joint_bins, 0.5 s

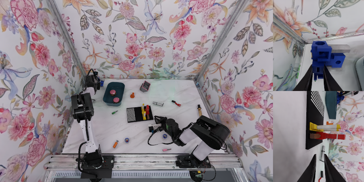R joints 41 97 12 61 9 -78, 282 -88 54, 78 48 -40, 41 9 91, 20. L joints 12 130 93 2 0 20, 604 435 98, 80 18 -57, 1 -96 -28, 26. Camera -124 71 882, 63 -1 -77, 0 -100 1

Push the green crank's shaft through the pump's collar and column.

128 128 128 128 128 128 52 128 129 129 128 128 127 1
